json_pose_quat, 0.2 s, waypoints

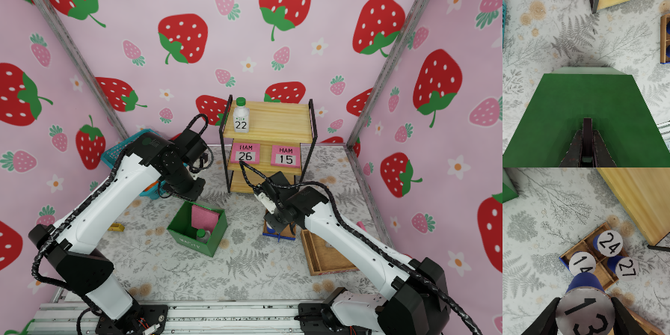R 264 -143 148, 36 12 -93, 67 -72 17, 46. L 289 118 239, 16 -5 -99, -36 -93 -1, 9. Camera -52 -59 791, 63 0 -77, -1 -100 0
{"right": {"position": [0.264, -0.143, 0.148], "rotation": [0.015, 0.908, 0.371, 0.192], "gripper": 0.046}, "left": {"position": [0.289, 0.118, 0.239], "rotation": [0.012, 0.979, -0.185, 0.083], "gripper": 0.009}}

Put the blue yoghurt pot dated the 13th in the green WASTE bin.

{"right": {"position": [0.265, -0.117, 0.176], "rotation": [0.047, 0.896, 0.350, 0.271], "gripper": 0.000}, "left": {"gripper": 0.002}}
